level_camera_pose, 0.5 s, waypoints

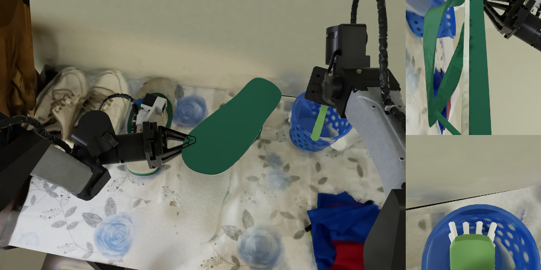R 263 635 494, 20 78 59, 94 2 -34, 25. L -26 671 391, 99 1 12, 2 -99 -12, 10. Camera 799, 0 85 52, 100 0 0
R566659373520578559594502466025 L494668348599501512502401488010

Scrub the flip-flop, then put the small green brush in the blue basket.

R566651379513566574598501482000 L493670349599502514504400491000
